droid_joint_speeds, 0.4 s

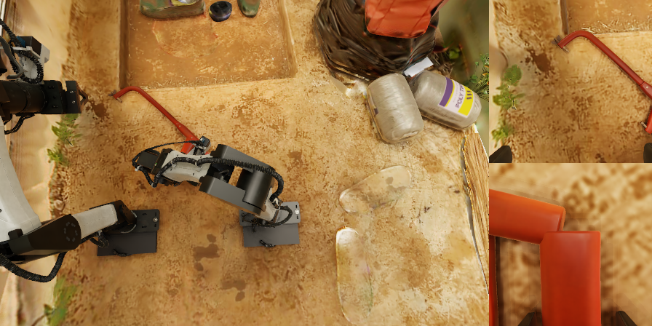R joints 66 104 59 -48 21 102, 169 8 17, 30 -19 -93, -57 -82 -1, 56. L joints 13 77 98 -83 7 12, 279 273 312, 48 -1 -88, -2 -100 0, 94. Camera -36 -118 853, 25 -4 -97, -6 -100 3

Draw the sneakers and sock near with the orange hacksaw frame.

[0.00, 0.01, 0.01, 0.00, 0.01, 0.01, 0.40, 0.00, 0.00, 0.00, 0.00, 0.00, 0.00, 0.00]
